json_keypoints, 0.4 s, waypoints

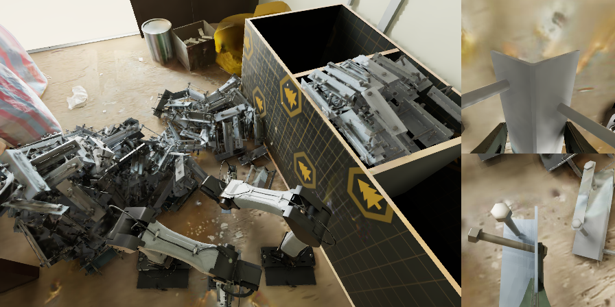R 236 -27 79, 54 -13 -83, -12 -99 8, 2. L -69 7 80, 0 0 -100, -4 100 0, 56. Camera -166 0 964, 56 -2 -83, -2 -100 1
{"right": {"points": [170.2, -11.8, 178.9, 236.9, -16.5, 78.6, 234.3, -38.4, 80.3]}, "left": {"points": [-69.4, 6.7, 199.7, -70.6, 44.7, 79.8, -67.9, -30.9, 79.7]}}

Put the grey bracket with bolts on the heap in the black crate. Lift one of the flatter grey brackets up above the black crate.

{"right": {"points": [171.7, -10.6, 201.1, 244.4, -11.9, 105.1, 241.8, -31.7, 105.5]}, "left": {"points": [-69.3, 6.4, 199.0, -69.9, 24.4, 79.1, -68.6, -10.3, 78.9]}}
